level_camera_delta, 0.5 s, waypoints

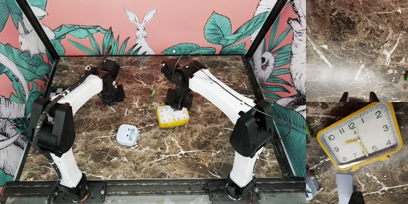R 97 693 389, -8 100 2, 96 8 -26, 1. L -155 752 456, 17 97 17, 94 -21 28, 25. Camera 836, 0 85 52, 100 0 0

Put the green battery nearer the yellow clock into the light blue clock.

R501498497500498500499 L633521589545561526499
